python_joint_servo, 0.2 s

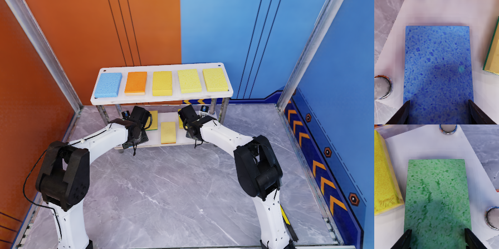R joints 31 126 100 -36 27 42, 485 -100 92, 58 -18 -79, -31 -95 -1, 56. L joints -20 115 85 -35 -22 -39, 458 203 86, 48 23 -85, 41 -91 -2, 63. Camera -75 -26 810, 65 -1 -76, -2 -100 0
right.servo_j([0.550, 2.193, 1.739, -0.634, 0.469, 0.740])
right.gripper.move(0.056)
left.servo_j([-0.352, 2.008, 1.479, -0.619, -0.389, -0.684])
left.gripper.move(0.063)

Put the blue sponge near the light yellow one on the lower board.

right.servo_j([0.547, 2.201, 1.747, -0.647, 0.474, 0.741])
right.gripper.move(0.016)
left.servo_j([-0.352, 2.007, 1.478, -0.593, -0.379, -0.687])
left.gripper.move(0.022)
